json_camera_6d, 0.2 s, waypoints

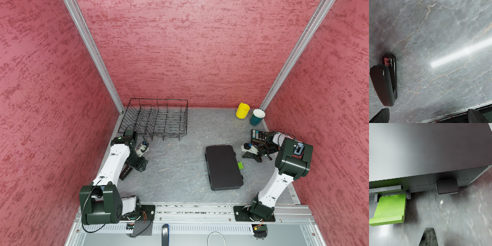R 372 212 926, -69 43 58, 7 -76 65, 0. L -258 236 813, 0 62 79, 90 34 -26, 80. Camera 898, 1 -62 -78
{"right": {"position": [0.372, 0.212, 0.926], "rotation": [-0.718, -0.489, -0.495, 0.068, -0.757, 0.650], "gripper": 0.000}, "left": {"position": [-0.258, 0.236, 0.813], "rotation": [0.427, -0.712, 0.557, 0.904, 0.337, -0.263], "gripper": 0.080}}

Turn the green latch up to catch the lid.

{"right": {"position": [0.390, 0.216, 0.909], "rotation": [-0.655, -0.599, -0.460, 0.263, -0.752, 0.605], "gripper": 0.000}, "left": {"position": [-0.258, 0.236, 0.813], "rotation": [0.427, -0.712, 0.558, 0.904, 0.336, -0.262], "gripper": 0.080}}
